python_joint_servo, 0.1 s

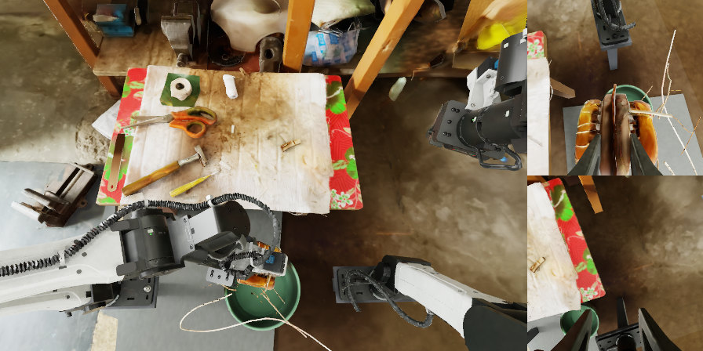R joints -7 72 88 -84 5 11, 246 -353 596, 37 -13 -92, -33 -94 0, 45. L joints -73 72 46 -27 18 24, 44 -15 452, -13 -63 -76, -97 22 -2, 27. Camera 0 3 1039, 36 -6 -93, -2 -100 6
right.servo_j([-0.117, 1.250, 1.535, -1.459, 0.084, 0.201])
right.gripper.move(0.045)
left.servo_j([-1.278, 1.251, 0.803, -0.480, 0.312, 0.417])
left.gripper.move(0.027)

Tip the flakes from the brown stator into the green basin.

right.gripper.move(0.046)
left.servo_j([-1.165, 1.240, 1.026, -0.773, 0.369, 0.508])
left.gripper.move(0.000)
